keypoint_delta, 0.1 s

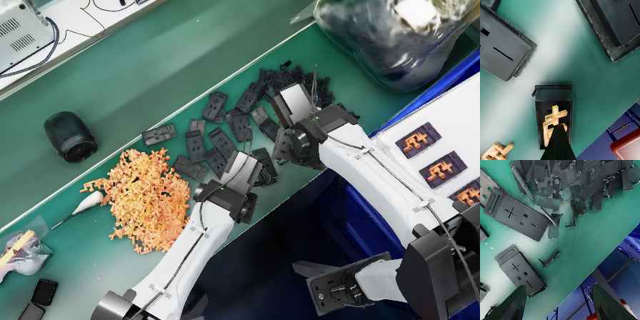R 132 691 216, 5 99 16, 97 -1 -26, 68. L -15 743 106, 6 99 14, 96 -2 -27, 1. Camera 779, 0 96 28, 100 0 0

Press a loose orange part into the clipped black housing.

R500500500495501501504500499 L496521493497502484489501486
